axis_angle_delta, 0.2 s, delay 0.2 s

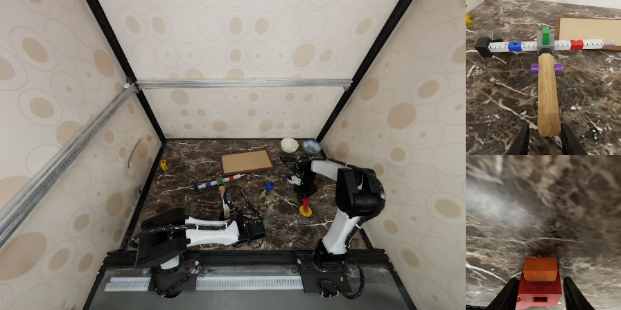R 280 -318 22, -25 -10 -96, 42 -91 -1, 45. L 200 88 96, 80 24 -55, 27 -96 -2, 34. Camera -55 64 799, 63 -1 -77, -1 -100 0

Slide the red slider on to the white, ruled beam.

right position: -0.2 0.1 0.0; rotation: 0.01 1.00 -0.01 0.5; gripper: 4.4
left position: 0.0 0.0 0.0; rotation: -0.85 -0.41 0.33 0.1; gripper: 3.2
